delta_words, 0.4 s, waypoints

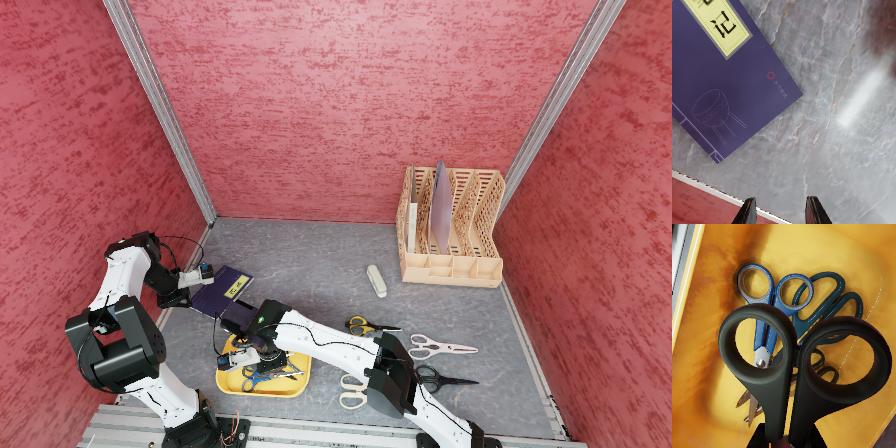R -170 760 251, -16 99 5, -33 -10 94, 18. L -427 733 400, 16 99 6, 45 -1 -89, 29. Camera 862, 0 72 69, 100 0 0

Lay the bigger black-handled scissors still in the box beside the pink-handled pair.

R right 136 up 17 away 38 tipnear 3 cw 4 tipright 2 close 18 L right 0 tipaway 0 open 1
